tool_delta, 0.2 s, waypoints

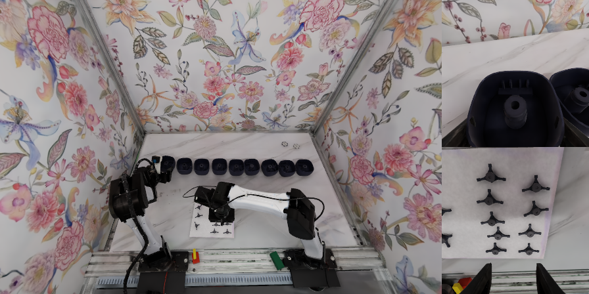R 6 821 274, 1 100 2, 100 -1 -3, 47. L -304 843 557, 22 35 91, 97 0 -23, 82. Camera 910, 0 77 64, 100 0 0

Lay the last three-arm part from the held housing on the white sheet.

R531590467500500501499 L495501500499500500489
